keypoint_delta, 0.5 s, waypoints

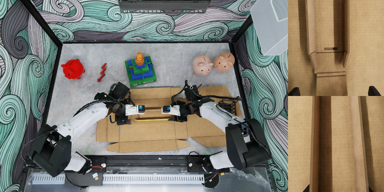R 137 863 216, -60 80 0, -2 -2 100, 56. L -81 825 201, 33 94 0, 5 -2 -100, 79. Camera 893, 0 94 35, 100 0 0

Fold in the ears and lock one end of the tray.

R502505496505502502506505493 L501494504505497495513495504
